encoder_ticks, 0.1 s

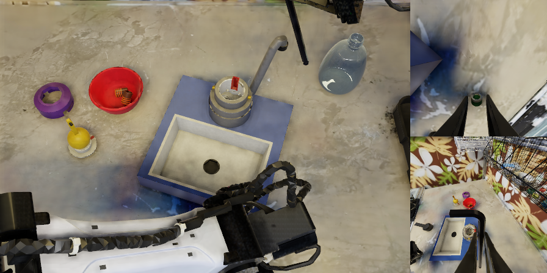R joints 5 109 116 -56 -53 -45, 443 -122 313, 29 83 -47, 95 -32 1, 11. L joints -72 112 75 -42 -2 -9, 132 -65 18, 7 -15 -99, -89 -45 0, 30. Camera 4 0 696, 48 0 -88, 0 -100 0
2105,3293,3363,1406,1440,1538,11,1234,3325,2899,1566,2025,1950,30

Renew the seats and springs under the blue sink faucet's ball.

2105,3293,3363,1406,1440,1538,0,1235,3326,2893,1579,2025,1947,30
